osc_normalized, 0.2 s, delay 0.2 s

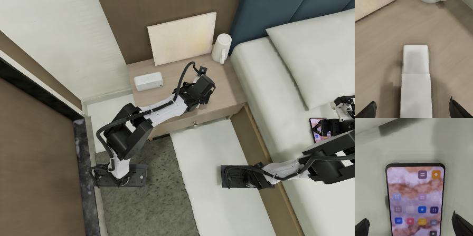R 186 -561 135, 22 2 -98, 0 -100 -2, 91. L 385 -52 83, 64 -21 -74, -32 -95 -2, 80. Camera -28 37 881, 33 0 -95, 1 -100 0

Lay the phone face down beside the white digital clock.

[0.006, -0.009, -0.016, 0.004, -0.001, -0.004, -1.00, 0.000, 0.000, 0.000, 0.000, 0.000, 0.000, -0.75]
